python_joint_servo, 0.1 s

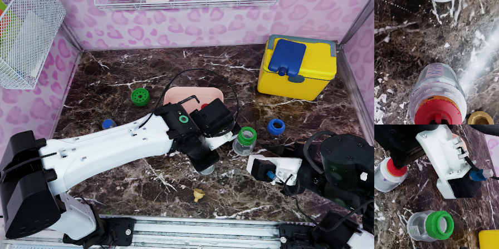R joints 45 33 40 -41 -1 -46, 166 -138 225, 57 58 -58, 79 -21 58, 27. L joints -56 100 76 -52 1 3, 201 -4 109, 11 -20 -97, -86 -50 1, 3. Camera -4 -8 699, 46 9 -88, 4 -100 -8
right.servo_j([0.777, 0.581, 0.700, -0.720, -0.011, -0.797])
right.gripper.move(0.027)
left.servo_j([-0.986, 1.737, 1.320, -0.916, 0.009, 0.057])
left.gripper.move(0.003)

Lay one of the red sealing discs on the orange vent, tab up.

left.gripper.move(0.019)
